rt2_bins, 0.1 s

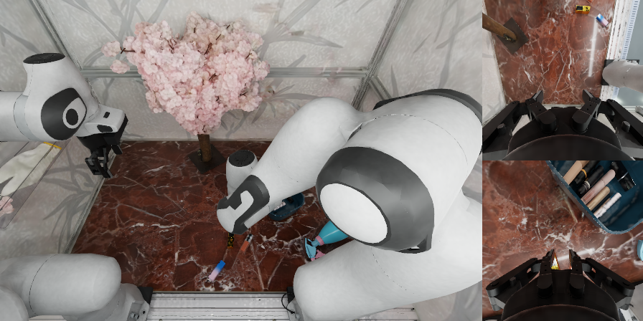R 282 -76 82, 0 0 -100, -30 -95 0, 33. L 333 311 329, 1 2 -100, -100 -2 -1, 85. Camera -117 -76 872, 65 0 -76, 0 -100 -1

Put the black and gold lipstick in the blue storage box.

0 124 131 127 128 128 131 156 128 128 128 128 128 128 0
